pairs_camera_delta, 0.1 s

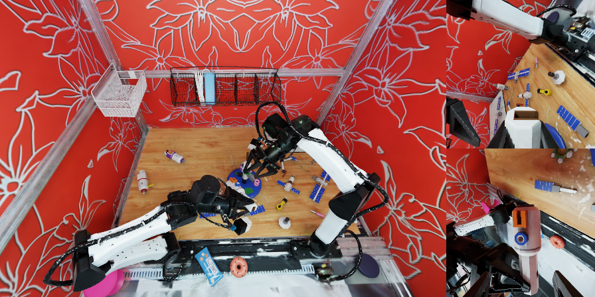R 105 89 659, -67 67 31, 69 42 59, 65. L 88 196 619, 92 15 35, -26 92 29, 31. Camera 863, 1 -64 -77

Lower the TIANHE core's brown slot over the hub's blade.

R: position x=+0 y=-2 z=-8 rotation rx=+0.5 ry=-1.5 rz=+0.8 grip=-1 | L: position x=+7 y=-24 z=-29 rotation rx=+4.7 ry=+6.0 rz=-2.7 grip=-31
